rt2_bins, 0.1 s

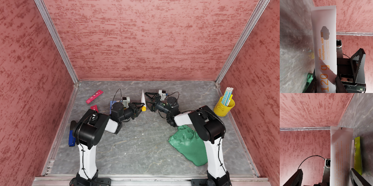R 466 18 143, 57 82 -3, -2 -3 -100, 76. L 419 43 124, 56 -82 -12, 8 -9 99, 25. Camera -113 64 898, 64 0 -77, 0 -100 1

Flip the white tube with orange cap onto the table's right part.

0 129 129 128 128 128 128 53 128 128 128 128 128 127 255
